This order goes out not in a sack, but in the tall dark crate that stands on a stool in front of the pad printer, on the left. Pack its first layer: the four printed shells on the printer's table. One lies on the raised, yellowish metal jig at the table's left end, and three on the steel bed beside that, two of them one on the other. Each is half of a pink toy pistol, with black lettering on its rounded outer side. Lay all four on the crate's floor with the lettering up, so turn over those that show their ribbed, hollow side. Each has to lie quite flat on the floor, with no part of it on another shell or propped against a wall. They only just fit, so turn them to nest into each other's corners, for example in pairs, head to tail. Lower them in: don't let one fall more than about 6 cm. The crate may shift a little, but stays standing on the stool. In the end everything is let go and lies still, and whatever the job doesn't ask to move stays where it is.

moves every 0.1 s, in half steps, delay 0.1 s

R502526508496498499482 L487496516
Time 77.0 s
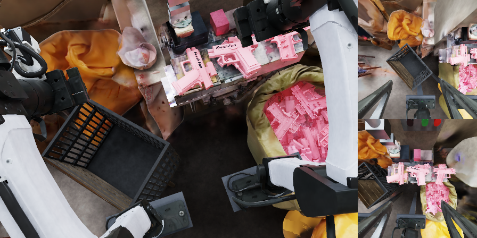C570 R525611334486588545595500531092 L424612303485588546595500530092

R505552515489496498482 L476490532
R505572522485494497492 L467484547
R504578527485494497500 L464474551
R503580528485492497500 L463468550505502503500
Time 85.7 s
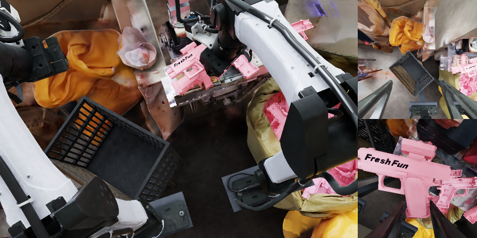C570 R500651333480597511563504577047 L414608317486588545596500529092

R433524456499462497490
R439526458498466496490
R440530456498464496490
R435534457498462496490
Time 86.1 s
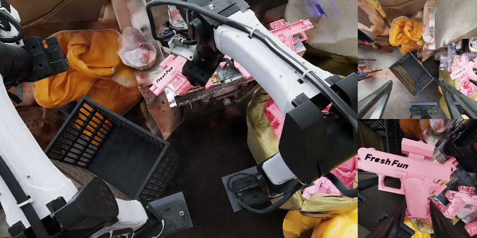C570 R489651328478597509548503588047 L414608317486588545596500529092

R443538460497464493490
R440546461495464492490
R434550462495462492490
R441548466497466493490
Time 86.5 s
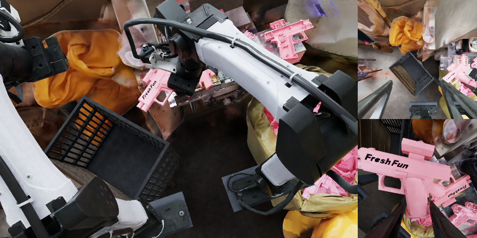C570 R478653322477597506530501595047 L414608317486588545596500529092

R441546466499464494490
R436546466502460494490
R441546469500464493490
R439550469500462493490
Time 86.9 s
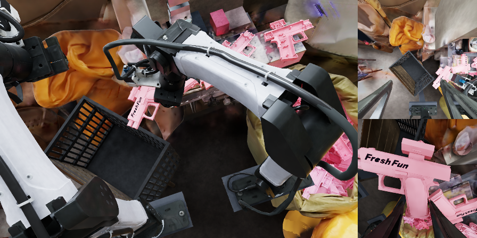C570 R469658316477597502511501599047 L414608317486588545596500529092

R434550473502462497490
R439546472502464497490
R441552469502462494490
R434556469502460497490
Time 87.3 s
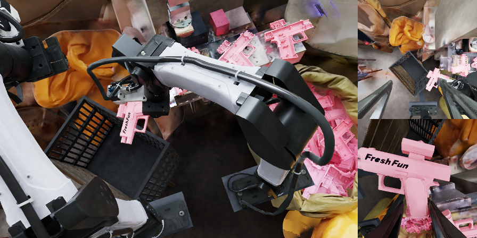C570 R460663311478597499493499600047 L414608317486588545596500529092

R439554472502464497490
R443560467502462494490
R438560467502460494490
R441558469502462497490
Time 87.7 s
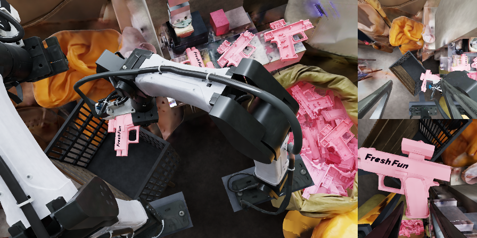C570 R449669307478598496474498597047 L414608317486588545596500529092

R441562466502460497490
R439564465502458497490
R443560467501462496490
R443564463502460494490
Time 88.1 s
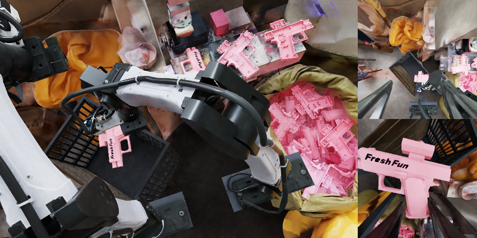C570 R440676303479598494456496590047 L414608317486588545596500529092

R439564462501458496490
R445562464501462496490
R452564464501462496490
R457560467501466496490
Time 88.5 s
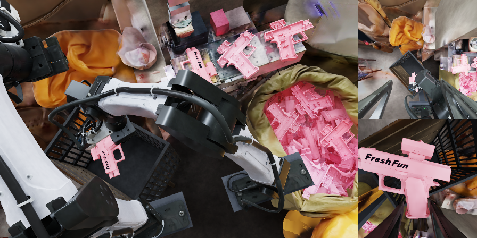C570 R431682299481598492441495580047 L414608317486588545596500529092

R460556469501468496490
R468552469499472494490
R479548474499478494490
R485546476497482493490
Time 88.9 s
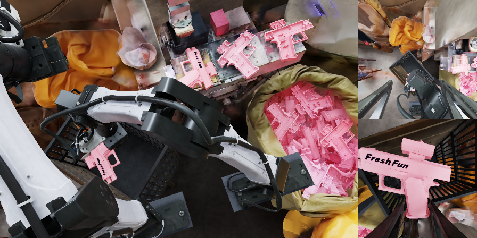C570 R423685296480598492431492572047 L414608317486588545596500529092

R489544476497484493490
R490544475497484493490
R493544474497484491490
R492546476497486491490
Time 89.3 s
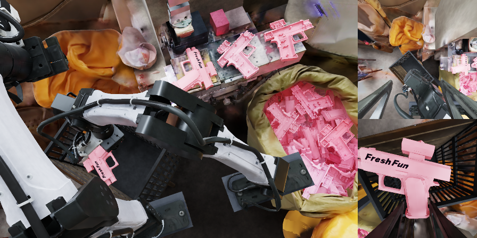C570 R421687295481598491427492568047 L414608317486588545596500529092

R491546477497486493490
R495544478497488493490
R501540479495490492490
R505538482495492492490
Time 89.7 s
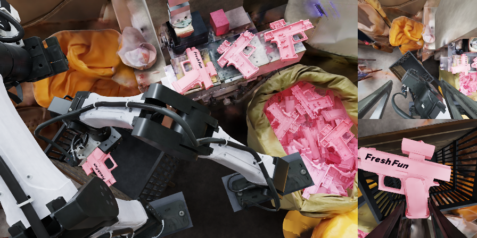C570 R419688294481598491424492565047 L414608317486588545596500529092

R505536482495494492490
R507538483497496491490
R507538483497496491490
R508532484497496493490
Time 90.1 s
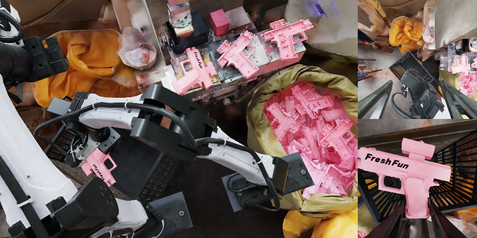C570 R419690293483598490423493564047 L414608317486588545596500530092

R505518492
R505506496
R507506497
R506506499
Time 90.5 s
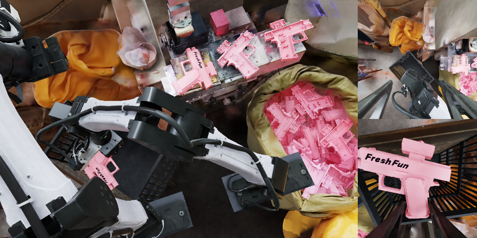C570 R419692292484598489422495563047 L414608317486588545596500530092

R506506499
R506506499
R506506499
R503504499
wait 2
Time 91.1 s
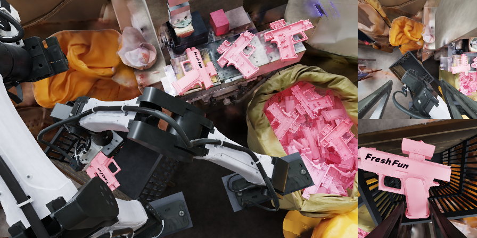C570 R420693292486598488422496563047 L414608317486588545596500530092

hold
R504524498498504499490
R510550495496508495490
R513574494494508494490
R512590493497506493490
